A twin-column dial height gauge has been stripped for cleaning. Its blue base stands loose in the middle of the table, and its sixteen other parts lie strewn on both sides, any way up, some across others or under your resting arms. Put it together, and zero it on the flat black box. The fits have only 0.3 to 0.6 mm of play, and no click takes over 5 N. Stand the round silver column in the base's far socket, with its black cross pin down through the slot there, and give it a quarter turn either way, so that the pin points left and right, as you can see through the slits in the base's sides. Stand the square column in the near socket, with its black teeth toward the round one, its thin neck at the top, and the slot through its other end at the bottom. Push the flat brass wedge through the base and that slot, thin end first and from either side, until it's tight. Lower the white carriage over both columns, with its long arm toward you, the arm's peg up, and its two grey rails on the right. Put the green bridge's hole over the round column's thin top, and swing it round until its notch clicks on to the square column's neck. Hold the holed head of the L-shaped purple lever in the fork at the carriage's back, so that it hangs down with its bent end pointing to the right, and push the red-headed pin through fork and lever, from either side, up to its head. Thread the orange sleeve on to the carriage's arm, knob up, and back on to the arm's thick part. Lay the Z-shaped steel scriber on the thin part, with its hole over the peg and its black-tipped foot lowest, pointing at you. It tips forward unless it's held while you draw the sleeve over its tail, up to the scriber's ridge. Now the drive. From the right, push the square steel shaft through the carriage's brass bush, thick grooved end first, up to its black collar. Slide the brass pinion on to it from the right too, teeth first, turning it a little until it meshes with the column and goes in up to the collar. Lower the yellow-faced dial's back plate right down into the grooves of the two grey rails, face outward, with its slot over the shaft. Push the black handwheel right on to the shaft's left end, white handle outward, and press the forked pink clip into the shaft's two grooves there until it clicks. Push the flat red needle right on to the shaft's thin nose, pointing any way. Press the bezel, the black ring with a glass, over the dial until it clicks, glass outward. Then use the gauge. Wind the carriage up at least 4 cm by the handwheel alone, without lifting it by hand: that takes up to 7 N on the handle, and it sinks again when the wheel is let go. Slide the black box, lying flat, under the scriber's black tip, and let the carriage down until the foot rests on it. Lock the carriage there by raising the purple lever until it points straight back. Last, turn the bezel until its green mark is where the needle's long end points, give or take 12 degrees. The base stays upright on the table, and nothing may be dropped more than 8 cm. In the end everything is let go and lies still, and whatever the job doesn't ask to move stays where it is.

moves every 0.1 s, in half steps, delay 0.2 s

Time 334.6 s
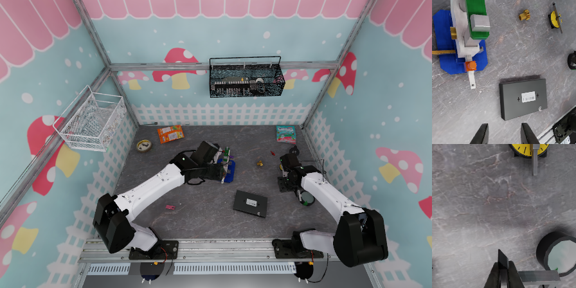C551 R583704349518595525597478511008 L509678346554579528584453472030

R453482514509446489492 L499504499
R450482514509446489492
R450482514510446490492
R450482511512446489492
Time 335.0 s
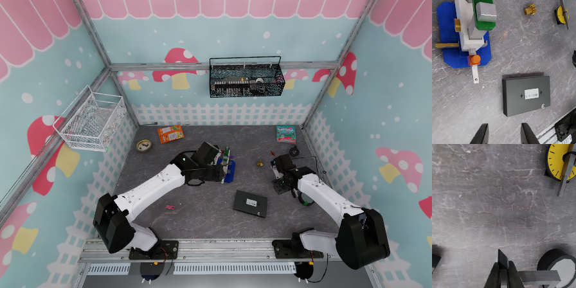C551 R576705349516594529589474537008 L508679345552581527585454473030

R449482510513446490492
R446480510513446490492
R445478511514448492492
R445478511514448492492
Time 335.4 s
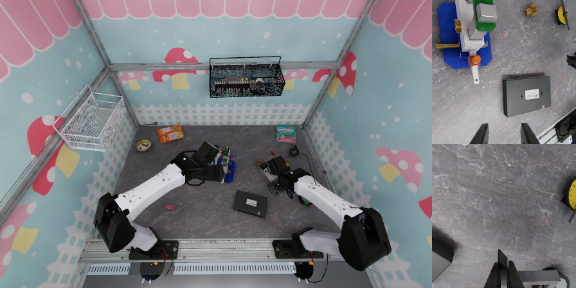C551 R568705348512593534574469559008 L508679345552581527585455474030

R442478508516446493492
R440478507516446493492
R438478507517446495492
R435476507517446498492
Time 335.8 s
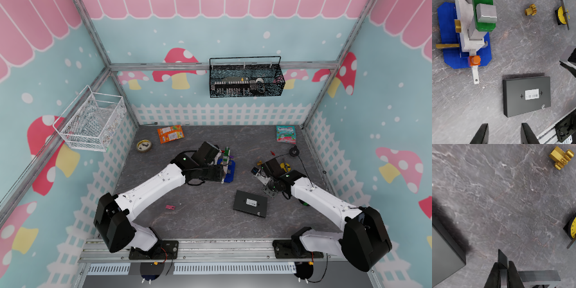C551 R560705346507592539554463576008 L508679345552581527585455474031

R432476504518446499492
R428474502518446499492
R425474499518446502492
R422472499520446503492
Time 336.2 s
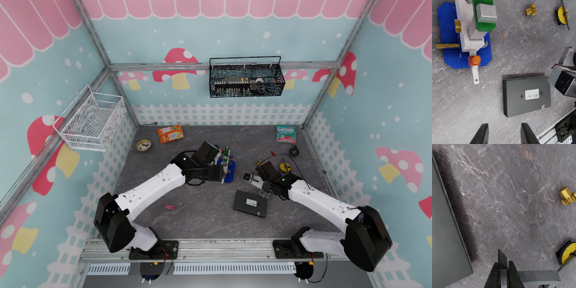C551 R552704345501590544531458585008 L508679345552581527585455474031

R422474496520448506492
R419472496521448508492
R417468496522448512492
R415466495522450515492
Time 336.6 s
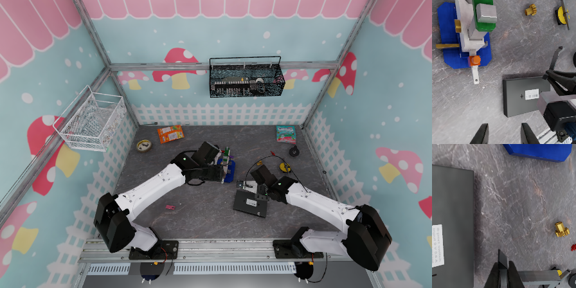C551 R544704342492587548507453588008 L508679345552581527585455474031

R411462493524450516492
R407458492524450519492
R400452490526450525492
R394450490526450530492
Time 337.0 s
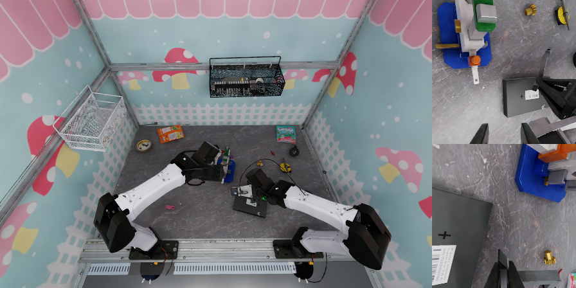C551 R535703340479584550487447584008 L508679345552581527585455474031

R393444489525452535492
R398440492524458537492
R414442496520466536492
R425446497516472534492
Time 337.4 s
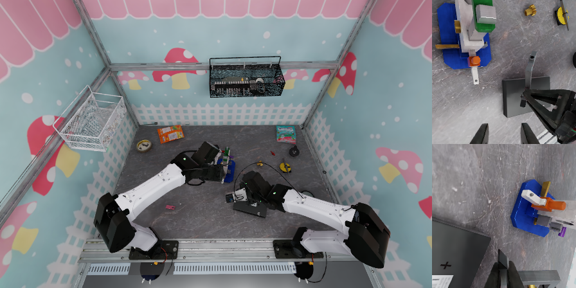C551 R524701337461577551475438574008 L508679345552581527585454473031

R432448498513476534492
R436450497512480533492
R445456494511482529492
R451458494509484527492
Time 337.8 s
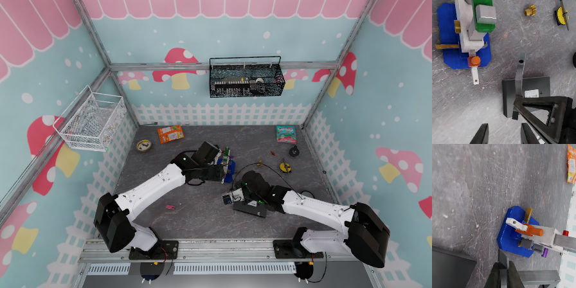C551 R518697337449570550475432569008 L508679345552581527585454473031

R453458497508486526492
R455456499508488526492
R456456497508488526492
R458454499508488529492
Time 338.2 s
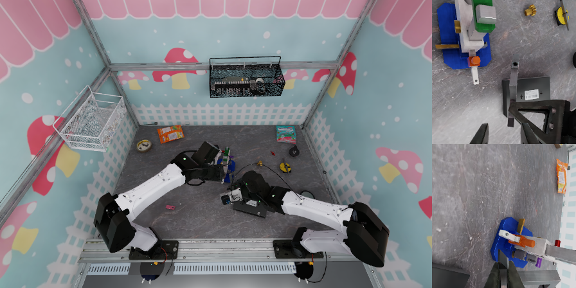C551 R514695337443566549476429567008 L508679345552581527585454473031

R460458499508488526492
R466462496505490523492
R470464498505492520492
R475466499505492517492
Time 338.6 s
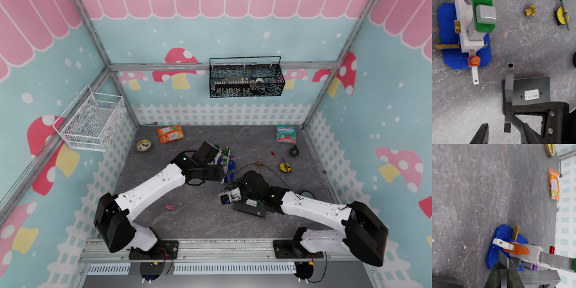C551 R512694337438562549478427565008 L508679345552581527585454473031

R476468498504494516492
R479470498504494516492
R480472499504496513492
R486478500501496510492
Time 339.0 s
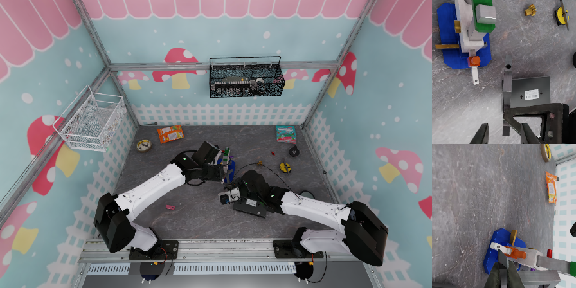C551 R511692337436559548480426564008 L508679345552581527585454473031

R492484500501498507492
R494490500
R497492500
R500494500
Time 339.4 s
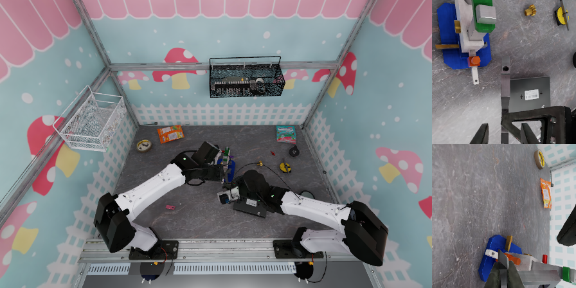C551 R509690337432556548482425563008 L508679345552581527585454473031

hold
hold
hold
hold
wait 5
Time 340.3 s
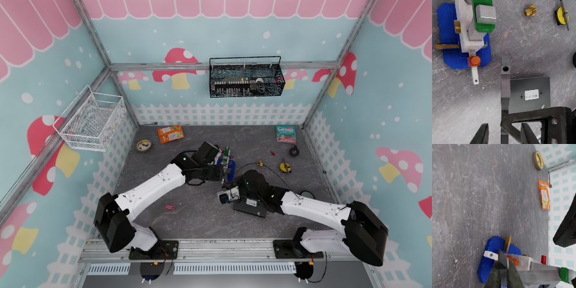C551 R509690337432556548482424563008 L508679345552581527585454473031

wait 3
L507512504
L515522507501500499500
L517526509
L515530507
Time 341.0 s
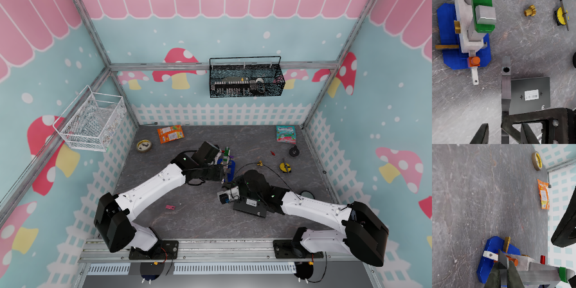C551 R509690337432556548482424563008 L509680346552581527585454473031

L511534503
L508536503
L504530499
L504528499
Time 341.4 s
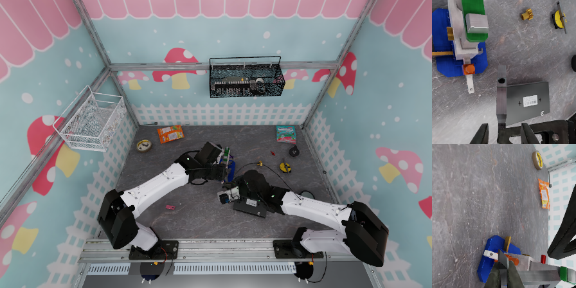C551 R509690337432556548482424563008 L512682348554580528584453472031

L504530499
L504534499
L503536500
L500530497
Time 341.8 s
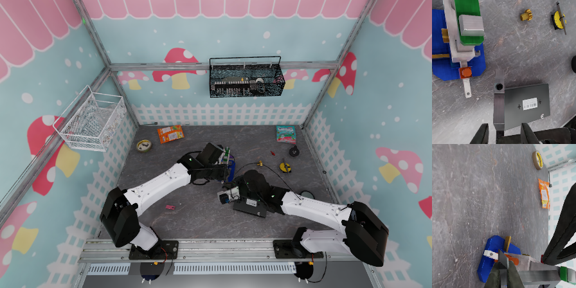C551 R509690337432556548482424563008 L514684349554579528584453472031

L499524496
L496520493
L495520494
L493522493
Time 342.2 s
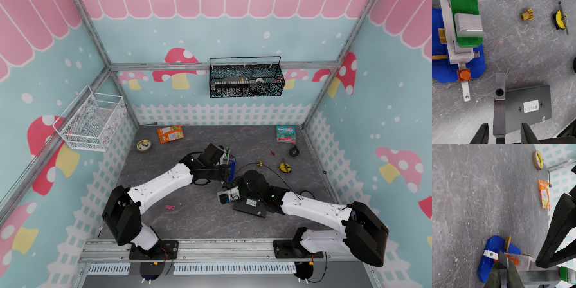C551 R509690337432556548482424563008 L514685349554579528584453472031

L493522493
L495518494
L497508497
hold
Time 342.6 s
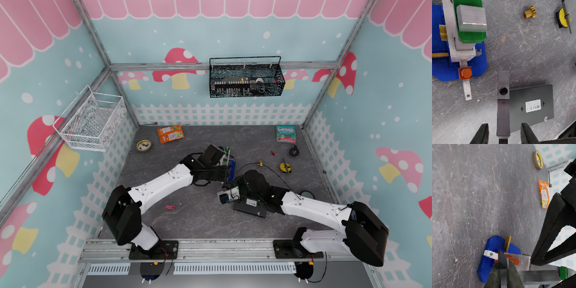C551 R509690337432556548482424563008 L514687348553580528584454473031

hold
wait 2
L499502499500500500469
L499502499500500500469
L500500500500500500488
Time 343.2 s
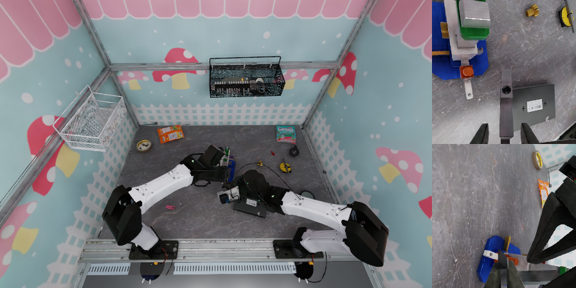C551 R509690337432556548482424563008 L514687348552581528585454473013

L497500500501500501492
L497500500501500501491
L497500500500500500491
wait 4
R499498501500500500514
R499498501500500500512
R517482489500500500510
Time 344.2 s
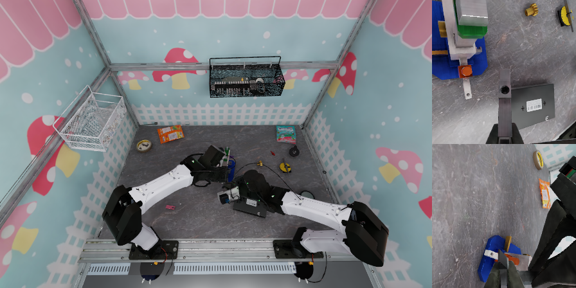C551 R509690337433556548482425563009 L514688348553580527584454473010

R540474473 L503494500
R559462466496502498500 L485500476503490506491
R567460469492502500500 L467506451505480511491
R563498471482502490500 L463504444505478511491
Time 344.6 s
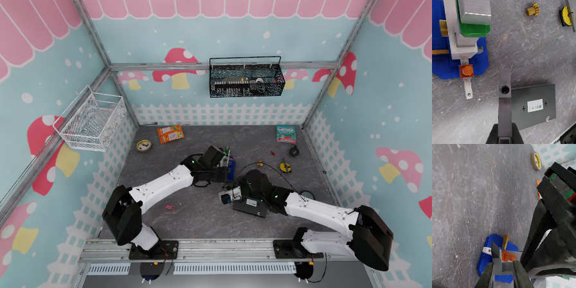C551 R512682335430551550485422560020 L513689348551581528585455474010

R558530486464504485500 L459498454517472509491
R554544496449506484500 L454500472527466511491
R546550508442510489500 L459514489538466514491
R535554511438510493500 L474512511546468511491
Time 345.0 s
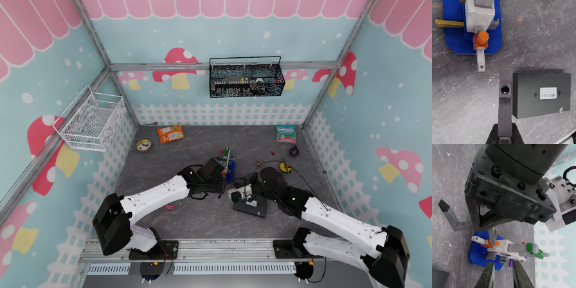C551 R520674335431552550489424564020 L506693337540585535591464480010

R525564509436508497500 L495506538555474509491
R522564512436508500500 L506498553559478504491
R521558513438510504500 L521494560561484503491
R518552516438510507500 L528498562559486507491
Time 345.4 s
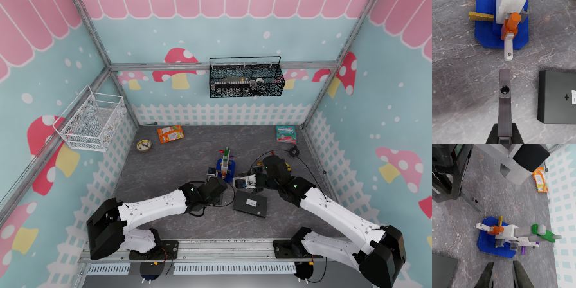C551 R524675341434562543495439579020 L502700336528580554596478482010

R516550517439510508500 L531498559555490509491
R515552519439510511500 L531492553551494507491
R514556520439512514500 L527488549545496507491
R512560522439514517500 L526488545542496507491
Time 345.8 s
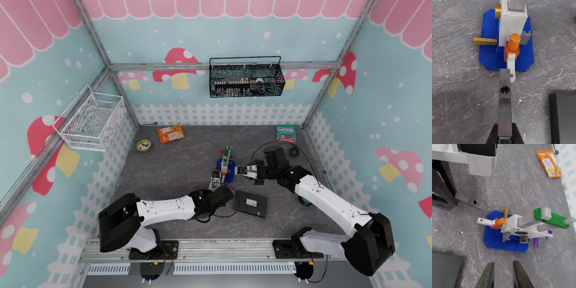C551 R527677349434566535505457590020 L505705342521568571598489482010

R506570527439514517500 L523500536535496505491
R501574527441514520500 L516510526528496504491
R497562514451510516500 L511506520520496501491
R487556504464506512500 L509498516516498496491
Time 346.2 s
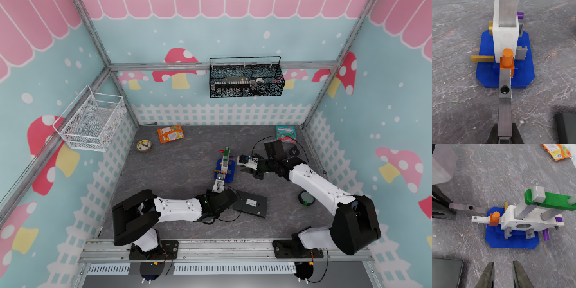C551 R528684358432568526516479596020 L507708346517558579598497481010

R480546497474502511500 L510494513511498495491
R477548497479502509500 L508496512510498496491
R480552494479502506500 L505500509509496497491
R482554487479500504500 L503502509507496499491
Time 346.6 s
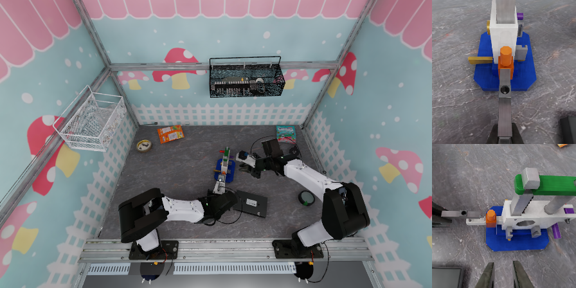C551 R527688361429567523521488597020 L508710347518556581598497480010

R485556481477498502500 L503500509507496499491
R489558477477498502500 L504500507507498499491
R492560477476498501500 L504500507507498499491
R492562474477498499500 L501500507507498499491
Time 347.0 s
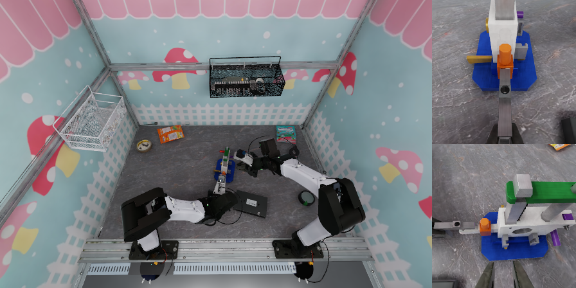C551 R524689364428565524522489597020 L508711348518555581598497481010

R492562474477498499500 L503498506507498499491
R495558472477498499500 L503496506507498499491
R499554470477498499500 L504494507507498499491
R502552470477498497500 L504494507506498500491
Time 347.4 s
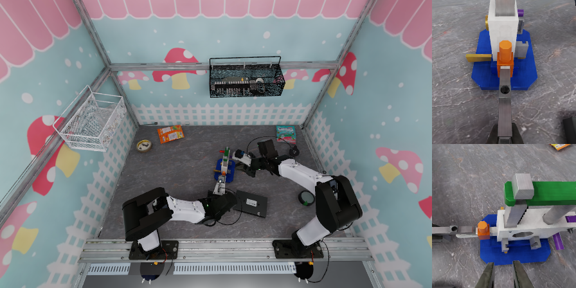C551 R522691364427564524522489597020 L508712348518555582598497480010

R504550469477496497500 L503494506506496500491
R504550469477496497500 L501494507506496500491
R504550469477496497500 L503494506
R505546470480498497500 L504492504
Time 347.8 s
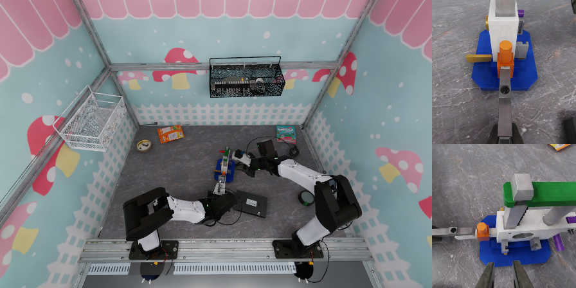C551 R522691364427564524523490597020 L508712348518555582598497481010

R504532475484498498500 L506492503
R502512484490498498500 L506494503
R500502494 L504496502
L504496502
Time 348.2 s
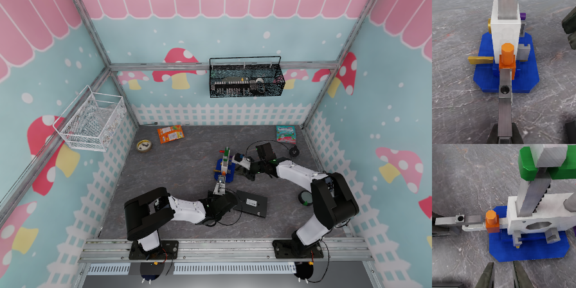C551 R523697361428567517522498598020 L508712348516553583598498482010

R498496504 L504496502
R497494506 L504496502
R498492507 L503498500
R498492507
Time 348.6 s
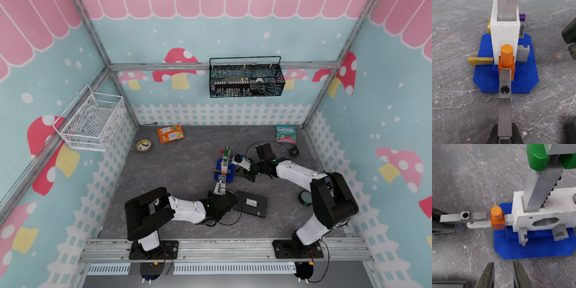C551 R523698360428568515521500598020 L508711348517553583598497482010

R497494506
R498496504
hold
hold
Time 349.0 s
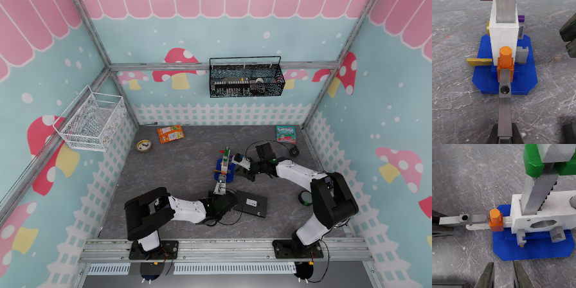C551 R523697360428567516521500598020 L509711348517553583598497482010

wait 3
L500504500
L500508500
L500510500
L500510500
L500506500
hold
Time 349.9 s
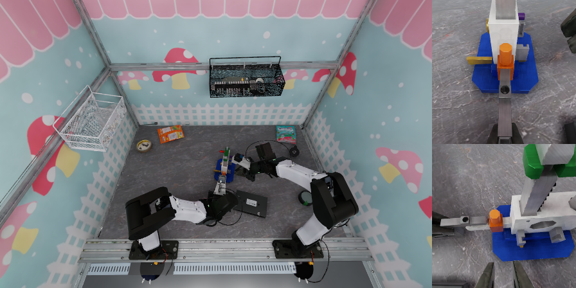C551 R522697361428567516521500598020 L509712348516553583598498482010

hold
hold
L499504499
L496506498
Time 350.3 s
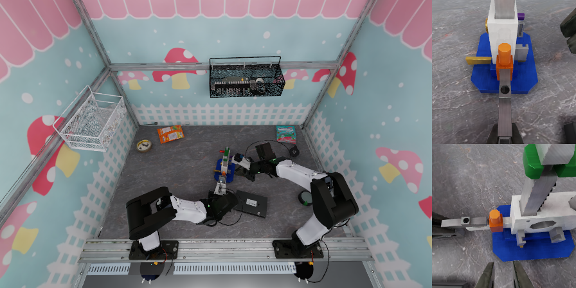C551 R522697360428567516521500598020 L509712349517553583598497482010

L496506498
L494506497
L494506497
L496504498
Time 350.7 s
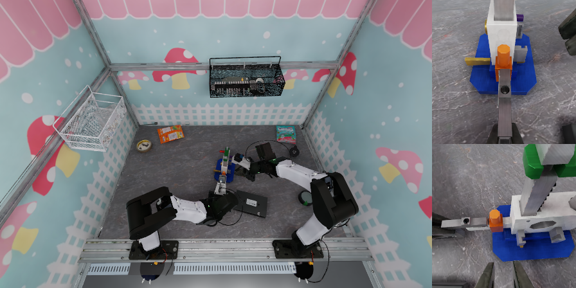C551 R522697360428567516521500598020 L509712349517552584598496482010

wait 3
L500504500501500501491
L500506500
L500508500
L500508500
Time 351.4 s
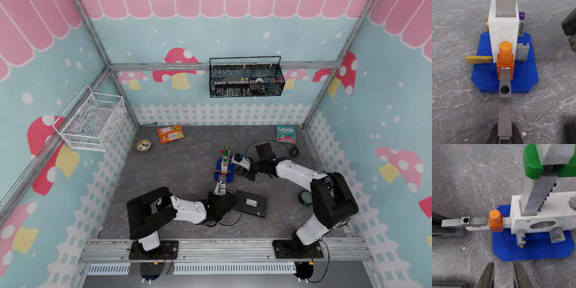C551 R522697361428567516521500598020 L509713348517553583598497482010

L500506500
L500506500
L500504500
hold
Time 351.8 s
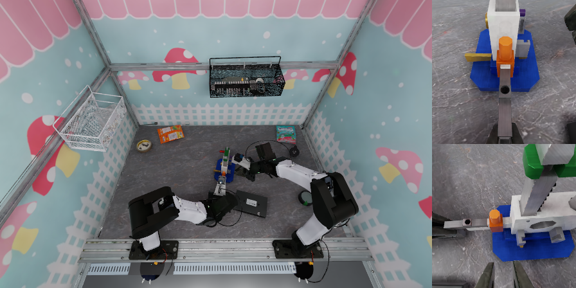C551 R522697361428567516521500598020 L509714348517552584598497482010

hold
L499504499
hold
hold
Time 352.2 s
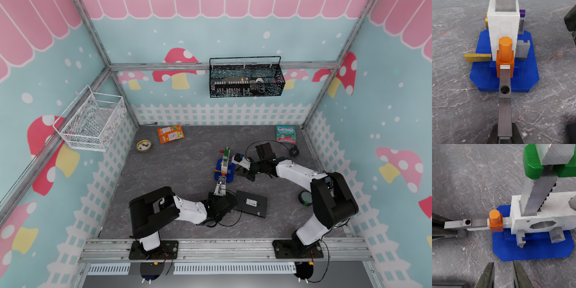C551 R522697361428567516521500598020 L509714349517552584598497482010

hold
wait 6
R500506503501502516500
R498510507499504531500
R497516500499502542500
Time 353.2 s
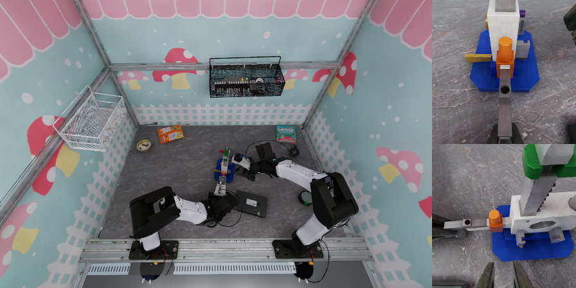C551 R522697361427566517521498598020 L509714349517552584598497482010

R496516496496500548500
R486498494501494548500
R475482494509490547500
R471474492513488540500
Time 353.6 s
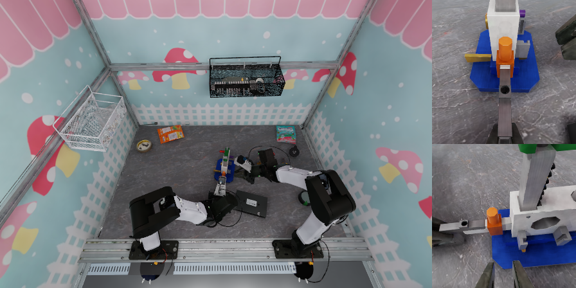C551 R522701361417553517523504597020 L509714349517552584598497482010

R475474491515490533500
R482478492511492523500
R483482491509492519500
R482488487507492516500
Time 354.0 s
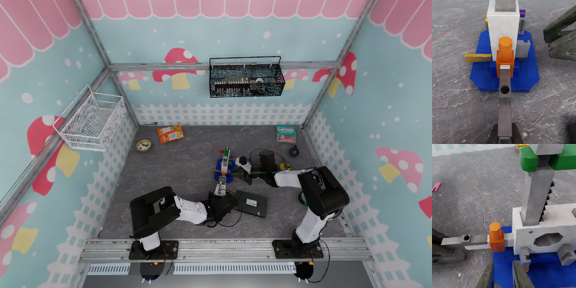C551 R519699361409538518520500598020 L509714349517552584598497482010

R482496484504492513500
R484500483503494509500
R491500484501496507500
R498502486
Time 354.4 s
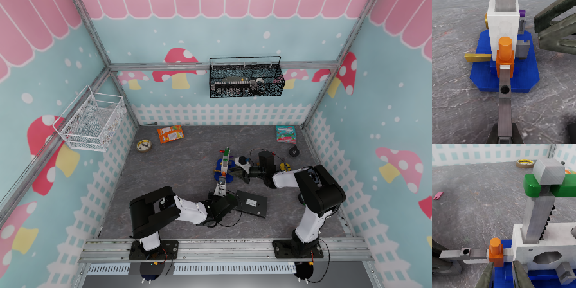C551 R516697362407532517517496598020 L509714349517552584598497482010

R503508486
R503510486493498501500
R505512485493498501500
R505512485493498501500
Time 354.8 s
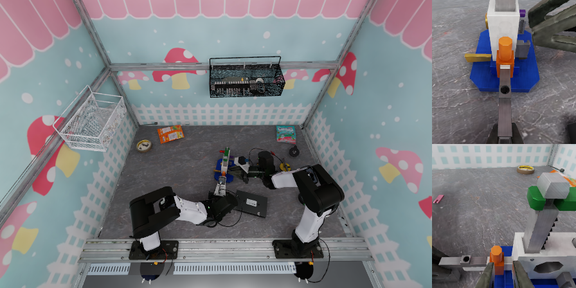C551 R515696362406530518517494598020 L509714349517552584598497482010

R505510487
R503506492
hold
hold
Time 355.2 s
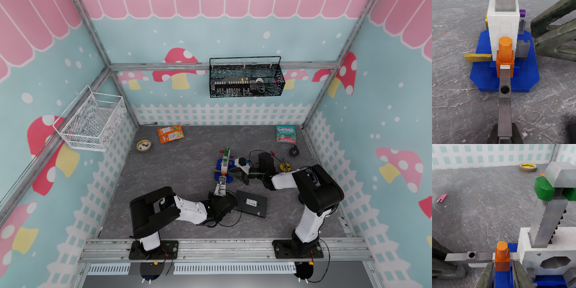C551 R516697360406530516516497599020 L509714349517552584598497482010

hold
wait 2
R490504504
R481506507
R477506508
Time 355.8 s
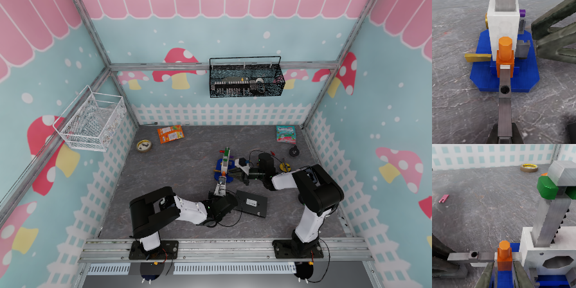C551 R516697359406529516516497599020 L509714349517552584598497482010

R476502509
R476494515506502500500
R474490519507504502500
R475490521507504502500
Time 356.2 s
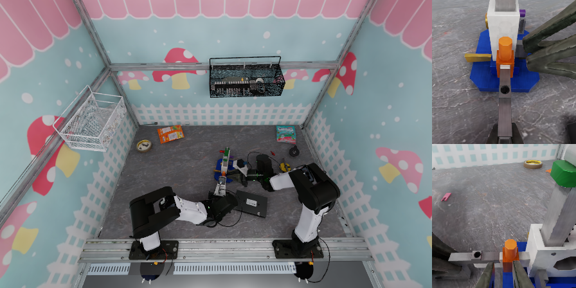C551 R513700358406530514514500599020 L509714349517552584598497482010

R474492519506504500500
R480490519506504500500
R484490518506504500500
R488490514506504500500
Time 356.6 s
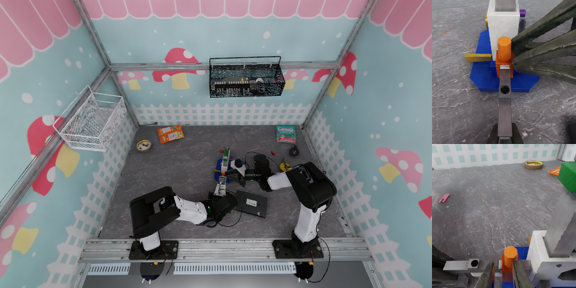C551 R511700359406530514515500599020 L509714349517552584598497482010

R490490512506502500500
R490490512506502500500
R490490512506502500500
R491490511
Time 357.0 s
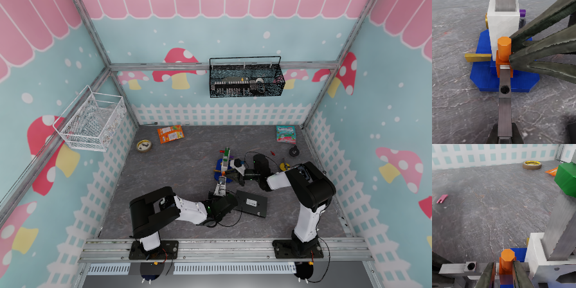C551 R510700360406530515515499599020 L509714349517552584598497482010

R496494507
R500498506
R501500501
hold
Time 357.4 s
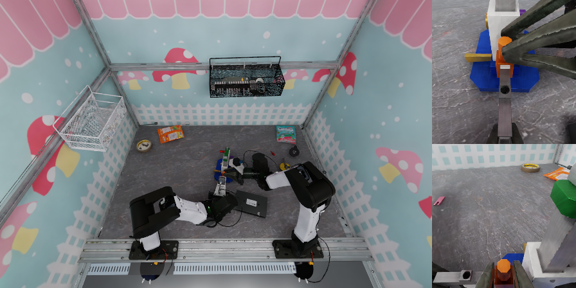C551 R509699361406530516516497599020 L509714349517552584598497482010

R500500500500500500480
R500500500500500500480
R500500500500500500489
R500500500500500500489
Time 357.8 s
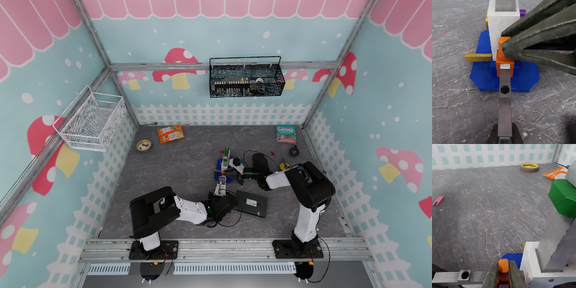C551 R509699361406530516516497599011 L509714349517552584598497482010

R500500500500500500489
hold
R501498499499498501490
R503498500496494501490
R502498496496494501490
R499498490496494501490
R498498486
R499498484
